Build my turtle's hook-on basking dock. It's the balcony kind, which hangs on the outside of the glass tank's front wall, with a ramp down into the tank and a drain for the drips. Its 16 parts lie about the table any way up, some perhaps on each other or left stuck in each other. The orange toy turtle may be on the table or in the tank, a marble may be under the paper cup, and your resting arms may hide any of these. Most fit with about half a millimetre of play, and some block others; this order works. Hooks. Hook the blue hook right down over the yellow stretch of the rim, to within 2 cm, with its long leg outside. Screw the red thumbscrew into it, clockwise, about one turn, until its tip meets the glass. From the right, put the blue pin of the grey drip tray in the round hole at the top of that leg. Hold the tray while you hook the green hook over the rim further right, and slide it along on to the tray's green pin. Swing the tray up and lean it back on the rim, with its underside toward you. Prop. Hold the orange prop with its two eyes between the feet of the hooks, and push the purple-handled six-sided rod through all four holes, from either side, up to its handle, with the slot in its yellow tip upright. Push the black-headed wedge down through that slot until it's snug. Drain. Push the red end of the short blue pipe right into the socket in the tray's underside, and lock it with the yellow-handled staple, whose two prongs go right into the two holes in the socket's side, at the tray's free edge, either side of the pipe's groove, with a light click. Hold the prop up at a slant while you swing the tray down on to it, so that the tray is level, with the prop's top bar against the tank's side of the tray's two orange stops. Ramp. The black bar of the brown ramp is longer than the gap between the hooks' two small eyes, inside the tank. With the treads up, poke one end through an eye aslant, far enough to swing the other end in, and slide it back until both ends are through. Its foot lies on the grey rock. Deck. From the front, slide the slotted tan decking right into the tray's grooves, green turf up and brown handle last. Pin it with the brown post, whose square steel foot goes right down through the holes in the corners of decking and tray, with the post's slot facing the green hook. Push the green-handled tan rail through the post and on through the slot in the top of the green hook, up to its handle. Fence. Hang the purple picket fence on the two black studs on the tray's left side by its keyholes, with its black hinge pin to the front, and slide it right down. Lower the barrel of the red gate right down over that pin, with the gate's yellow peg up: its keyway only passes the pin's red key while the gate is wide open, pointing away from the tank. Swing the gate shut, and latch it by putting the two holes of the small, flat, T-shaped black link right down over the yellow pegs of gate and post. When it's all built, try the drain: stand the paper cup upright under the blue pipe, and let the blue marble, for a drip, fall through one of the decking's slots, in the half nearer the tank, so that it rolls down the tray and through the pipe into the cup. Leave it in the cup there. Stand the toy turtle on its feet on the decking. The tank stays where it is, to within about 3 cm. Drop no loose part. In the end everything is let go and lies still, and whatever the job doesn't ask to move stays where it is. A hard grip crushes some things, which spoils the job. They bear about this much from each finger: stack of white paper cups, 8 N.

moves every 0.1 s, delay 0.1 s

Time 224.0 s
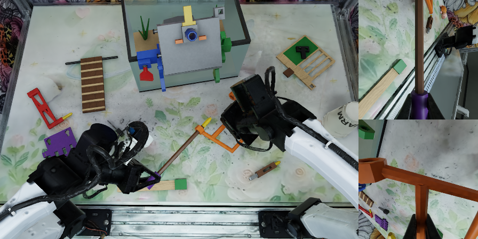C571 R527686308469590529564543437012 L479680268580559494550427453020

R504502505 L485502480496502501490
R504502504 L487502481496502501490
R503501503 L489502484496502500490
R502501501 L494501488497502500490
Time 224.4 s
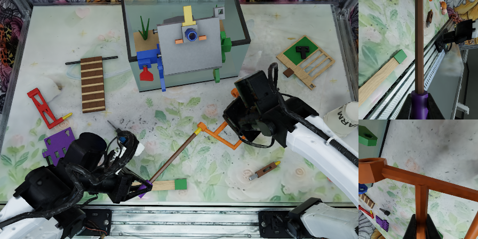C571 R529686310469590529564543437012 L475680263580559494550427453020

R501502501 L495501490497502500490
R501502501 L495500491
R502502501 L494500490
R503503501 L495498491
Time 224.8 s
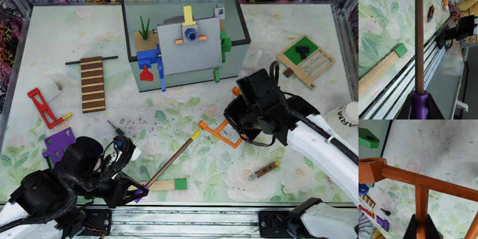C571 R529685311468590529564543437012 L472681260579560492551427454020

R503503500 L495497491
R502504499 L497497494
R501503499 L499497496
R501503498 L501497498
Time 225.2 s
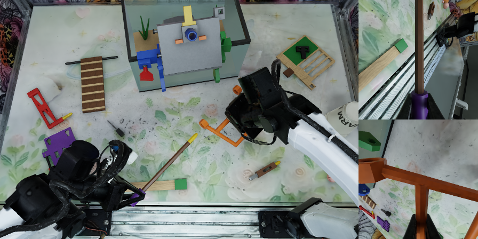C571 R529685311468590530564543437012 L471681259579561492551427454020

R501503498 L502497498
R501504498 L502496499
R501503498 L502496499
R501503498 L502496500
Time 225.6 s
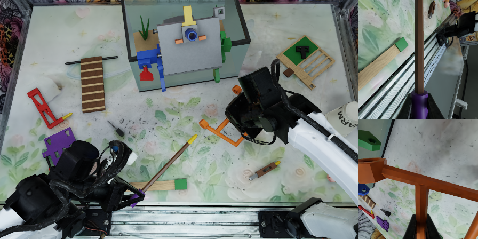C571 R529686311468590529565543438012 L471681258579560491551427454020

R501501498 L501497500
R501501498 L501497501
R501501498 L501498501
R501501498
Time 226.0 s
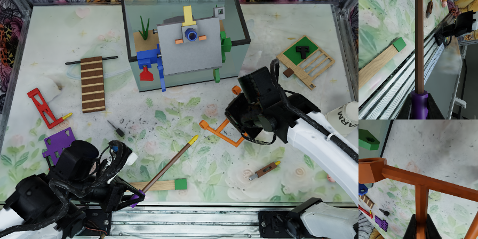C571 R530686311468590528566543438012 L471681258580559490549426454020

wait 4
L501498501
L501498501
hold
hold
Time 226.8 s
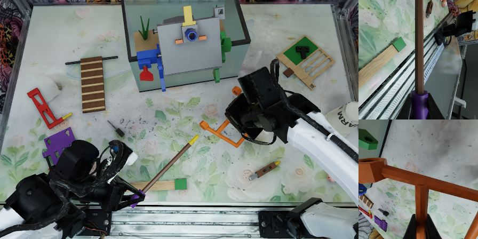C571 R530686311468591528566542438012 L471681258580559490549426454020

hold
hold
R494507497496504498490 L485497502502500501490
R488513494492507497490 L470495504503500501490
R486516494490509496490 L465496502502501502490
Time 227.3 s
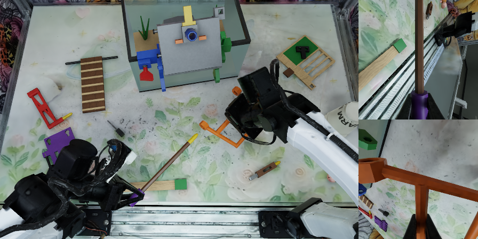C571 R528687310469592526565540436012 L468679262580560497552428454020

R483520492489513493490 L466501496505507502490
R483522491488516491490 L469503492508513501490
R481525490488519488490 L473504499515514501490
R482527489487521486490 L479503505520516501490
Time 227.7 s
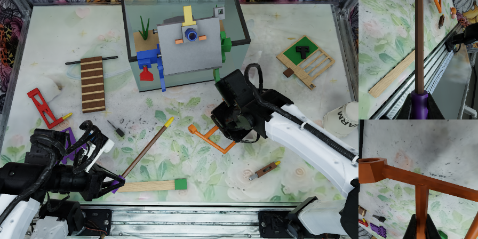C571 R520694307477596516561527426012 L455681270577564505558434452020

R487530490490520486490 L485503510525518502490
R491532491493519487490 L486504515525516503490
R500534494496514490490 L485506521525513505490
R504534497498510492490 L484507524526511507490
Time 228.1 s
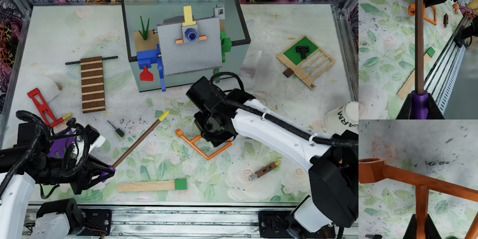C571 R514704304489599508552513415012 L450682276576564511552451430020

R506527501501507495490 L482508527526510509490
R507524500501504496490 L481508529525509510490
R507517499501503496490 L481509530524509510490
R506512499500502496490 L481509530524508511490
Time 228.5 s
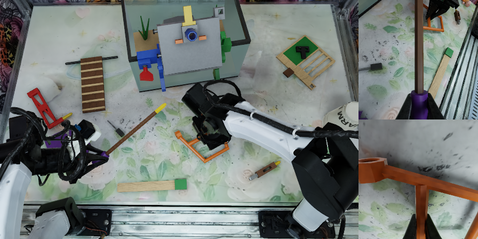C571 R514709305490599509548513413012 L445684287572566523549476416020

R507510498500502496490 L481509530524507512490
R508509497500502495490 L481508531524507513490
R508509497499502495490 L481510531522507513490
R509509496499501495490 L480512531521506513490
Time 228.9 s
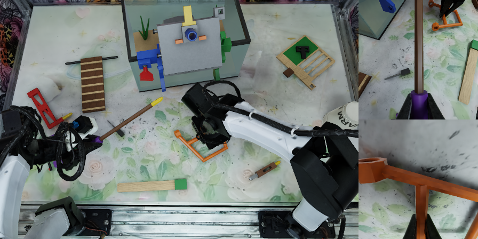C571 R514709306489599510548514413012 L439686298566566535544504410020

R508509496499501495490 L479512531520505514490
R506506496499500496490 L479512531521505515490
R504503497 L480514530519505516490
R504503497 L480516530519504516490
